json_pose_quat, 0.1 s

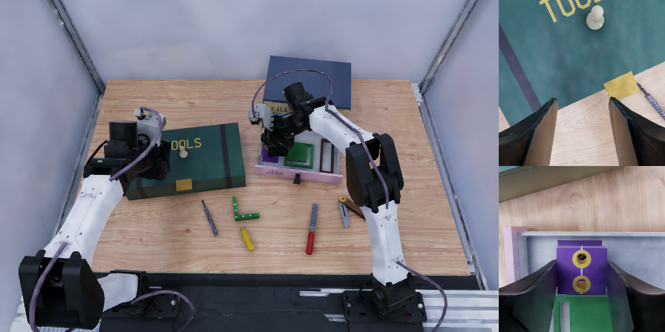R 450 -32 59, 10 65 -75, 99 -13 2, 46. L 320 272 161, 67 -19 -72, -26 -96 0, 51. Camera -176 13 974, 52 2 -85, 1 -100 -1
{"right": {"position": [0.450, -0.032, 0.059], "rotation": [0.225, -0.700, -0.621, -0.271], "gripper": 0.046}, "left": {"position": [0.320, 0.272, 0.161], "rotation": [0.052, 0.918, -0.123, 0.373], "gripper": 0.051}}

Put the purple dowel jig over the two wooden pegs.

{"right": {"position": [0.447, -0.031, 0.050], "rotation": [0.234, -0.704, -0.618, -0.262], "gripper": 0.034}, "left": {"rotation": [0.052, 0.918, -0.123, 0.372], "gripper": 0.052}}
